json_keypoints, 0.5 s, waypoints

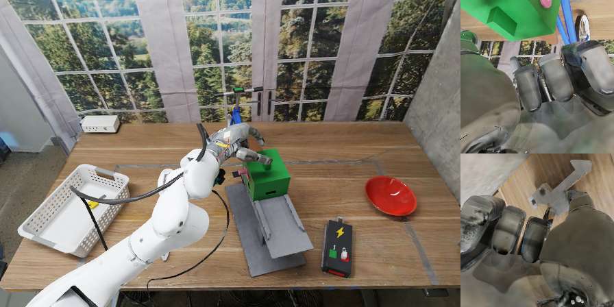R 435 -658 36, 12 -48 -87, -97 -25 0, 23, tips -36 -149 237, -35 -184 239, -11 -149 138, 9 -149 135, 27 -154 126. L 562 -22 316, 18 -62 -77, 96 29 -1, 53, tips -58 136 235, -58 199 234, -27 152 133, -6 155 129, 17 164 122. Camera 30 38 850, 70 4 -71, 5 -100 0
{"right": {"points": [420.6, -599.8, 139.5, 456.4, -652.3, 35.5, 414.5, -663.2, 35.5], "thumb": [-35.7, -149.3, 236.8], "index": [-35.3, -183.8, 238.6], "middle": [-11.0, -148.9, 138.4], "ring": [8.6, -149.5, 135.0], "little": [27.4, -154.2, 125.9]}, "left": {"points": [540.7, 52.3, 408.3, 597.2, -11.1, 316.0, 527.5, -32.4, 316.8], "thumb": [-58.0, 136.4, 234.6], "index": [-57.6, 198.6, 234.4], "middle": [-26.6, 152.0, 133.3], "ring": [-5.8, 155.5, 129.0], "little": [16.8, 163.8, 122.0]}}

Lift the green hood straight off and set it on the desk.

{"right": {"points": [420.5, -599.8, 139.5, 445.1, -655.2, 35.5, 425.7, -660.2, 35.5]}, "left": {"points": [543.1, 45.3, 364.7, 602.0, -17.6, 272.9, 529.1, -39.9, 273.1], "thumb": [-57.9, 136.7, 234.6], "index": [-57.5, 198.2, 234.4]}}
